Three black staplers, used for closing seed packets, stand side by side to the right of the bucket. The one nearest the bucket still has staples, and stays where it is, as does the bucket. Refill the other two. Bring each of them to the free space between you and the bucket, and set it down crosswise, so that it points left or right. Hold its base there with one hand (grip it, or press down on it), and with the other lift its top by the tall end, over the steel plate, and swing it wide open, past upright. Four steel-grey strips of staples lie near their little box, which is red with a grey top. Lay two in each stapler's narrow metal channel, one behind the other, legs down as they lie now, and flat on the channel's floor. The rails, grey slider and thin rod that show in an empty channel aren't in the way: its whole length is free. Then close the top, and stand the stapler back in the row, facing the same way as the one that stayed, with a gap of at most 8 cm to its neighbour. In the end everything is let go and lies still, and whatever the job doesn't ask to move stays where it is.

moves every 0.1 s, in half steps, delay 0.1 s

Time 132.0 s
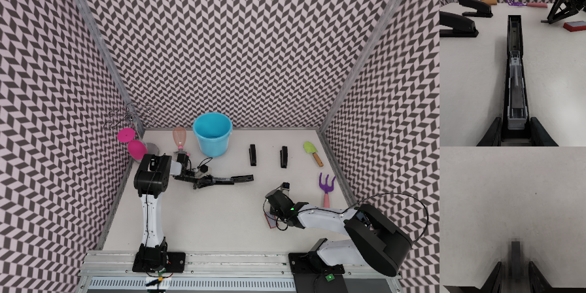C551 R570721339514581557597499477030 L492719370593537498499498400031

R498502499499500502491
R501502498500500500481
R504502498498500499486
R504502498500500497494
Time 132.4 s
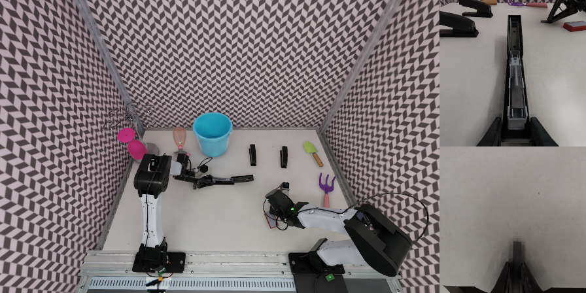C551 R570721339513581557598500478011 L492719370593537498499498400031

R504502498
R504502498
R504502498
R501476498
R501450498
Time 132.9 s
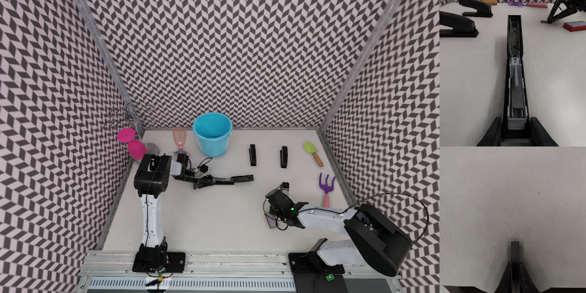C551 R570721339513581557598500478009 L492719370593537498499498400031

R488434506498490499500
R473426519502478501500
R458440526500462500500
R448456525498452499500
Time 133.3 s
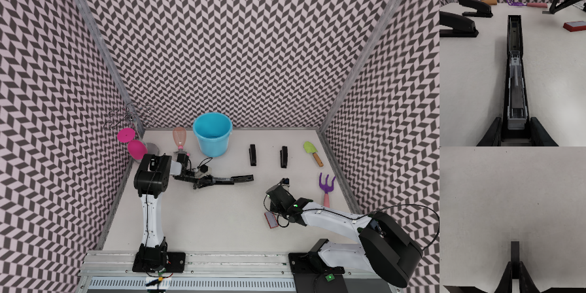C551 R568713340510582557599499484009 L492719370593537498499498400031

R440460529498444499500
R432458533500440500500
R428458538500438503500
R426460537500438503500
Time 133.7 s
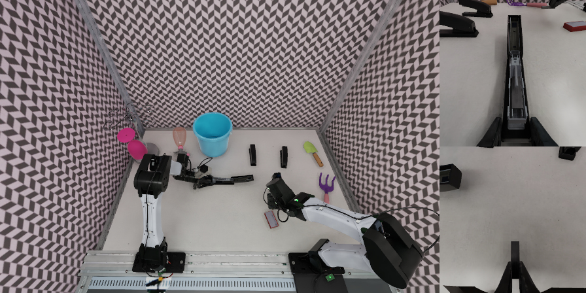C551 R562708344498583555600497508009 L492719370593537498499498400031

R424462537500436503500
R419460536502436504500
R416462537502436504500
R416462537502436504500
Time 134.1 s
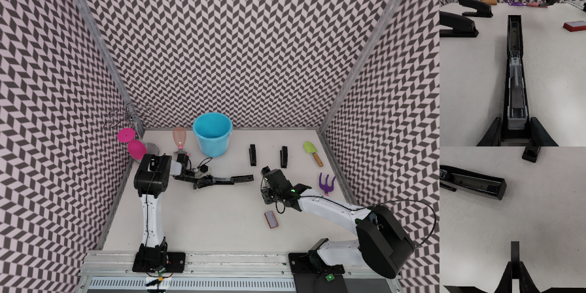C551 R553705349484585550593496536009 L492719370593537498499498400031

R415464538502436504500
R415466538501436506500
R414468537501436506500
R413472534501436506500
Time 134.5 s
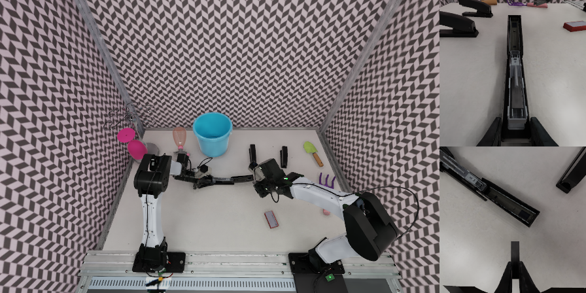C551 R542702355471586542579497561009 L492719370593537498499498400031

R416474531501436506500
R418478528501436506500
R423480524500436507500
R427484522498436506500
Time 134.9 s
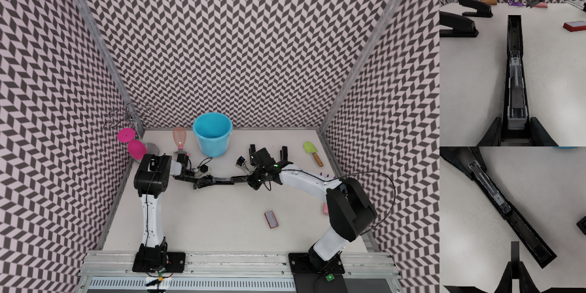C551 R531701362461587531558497581009 L492719370593537498499498400031

R430488519498436506500
R431490518498434506500
R431494515496434505500
R435496513495438506500
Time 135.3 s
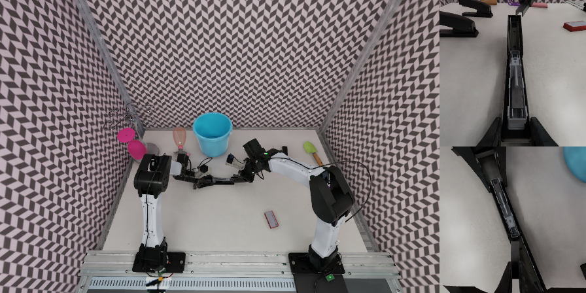C551 R521701368454587517532498595009 L492719370593537498499498400031

R450496502495452506500
R462506491495462506500
R470510487494470505500
R468512493495476506500
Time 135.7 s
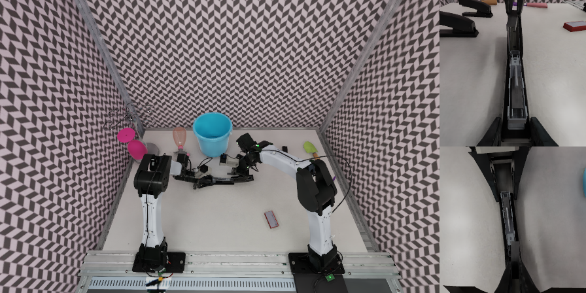C551 R515702371452588506511499599009 L492719370593537498499498400031

R472506497497482508500
R476504495497488508500
R478502493498492509500
R476504495498494509500
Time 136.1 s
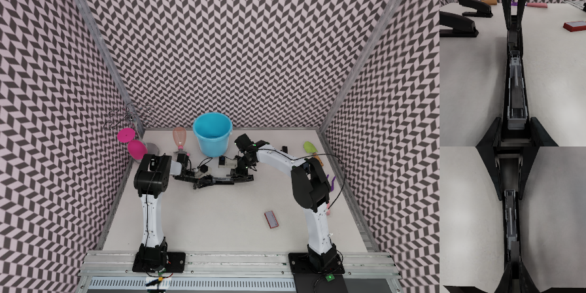C551 R514706371453588502505500600009 L492719370593537498499498400031

R475506496497494510500
R476512495497494510500
R476512495497494510500
R478506493498496509500
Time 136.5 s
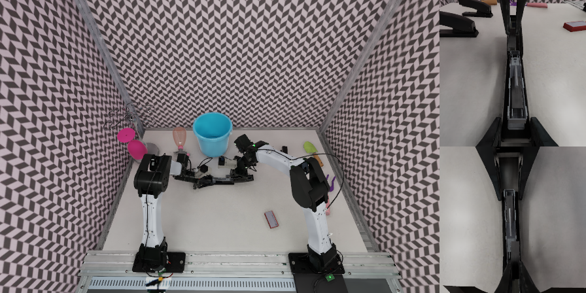C551 R514707371453588502504500600009 L492719370593537498499498400031

R479504491497496508500
R480504490497496508500
R481504488497496508500
R481504488497496508500
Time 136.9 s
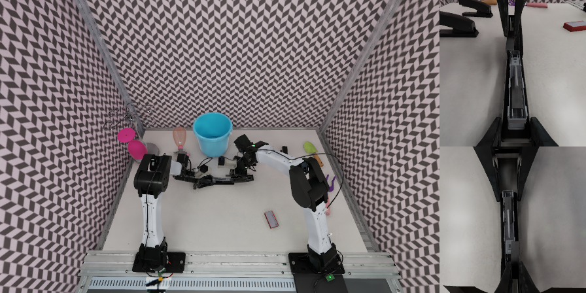C551 R513707372452588502504499600009 L492719370593537498499498400031

R481504488495496506500
R483500489495496506500
R488500493496498505500
R493496500
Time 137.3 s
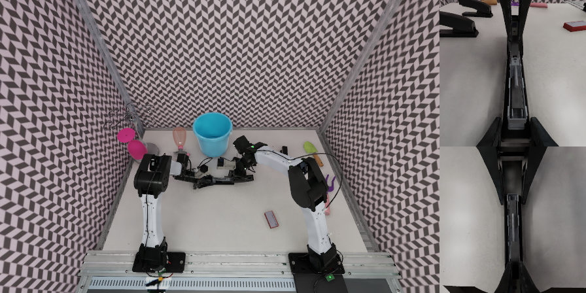C551 R512708370451587500502501600009 L492719370593537498499498400031

R496494502
R498496503
R499496504
R499496504
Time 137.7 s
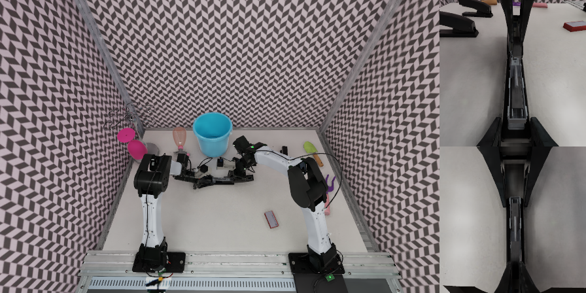C551 R511708370450586499502502600009 L492719370593537498499498400031

R499496504
R499496504
R500498503
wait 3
R500504500
R498508499
R498510499
R497512498
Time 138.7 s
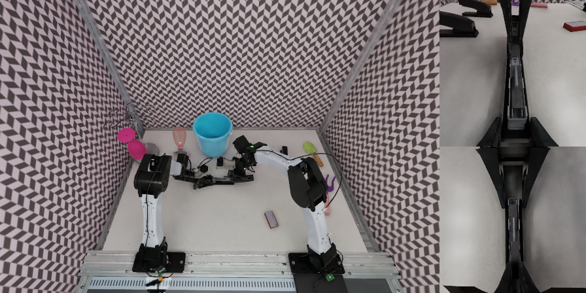C551 R511708371449586500502501600009 L492719370593537498499498400031

R497514498
R496514495
R499514494
R499514494
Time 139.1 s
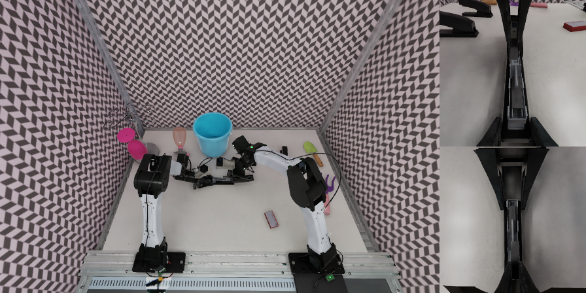C551 R510708371449586500502501600009 L492719370593537498499498400031

R502514494
R502514494
R503514492
R503514492
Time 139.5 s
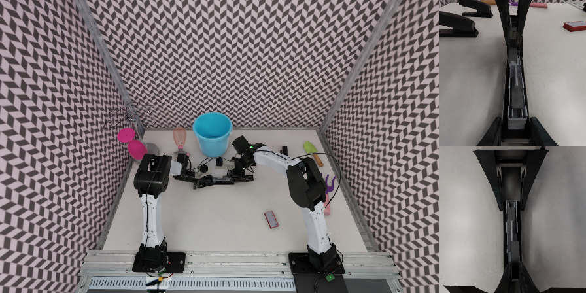C551 R510708371449586501502501600009 L492719370593537498499498400031

R503514492
R503512492
R502510494
R502506497
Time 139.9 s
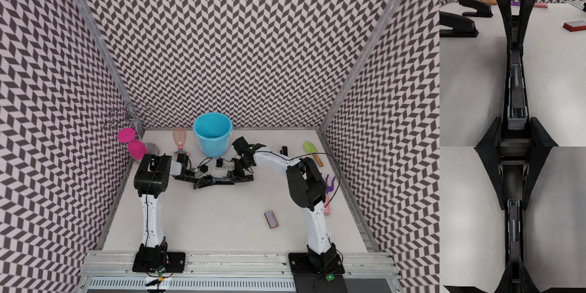C551 R510710370449586500502501600009 L492719370593537498499498400031

hold
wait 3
R502504501
R502508501
R503510500
